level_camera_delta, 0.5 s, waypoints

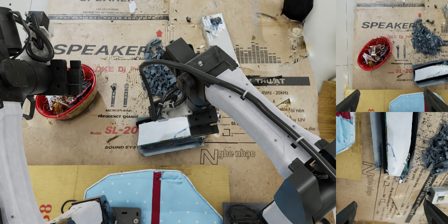R 37 679 249, -2 100 4, -18 -4 98, 91. L -258 519 282, 0 87 49, 100 1 -3, 92. Camera 854, -5 93 36, 100 5 0

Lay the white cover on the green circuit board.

done
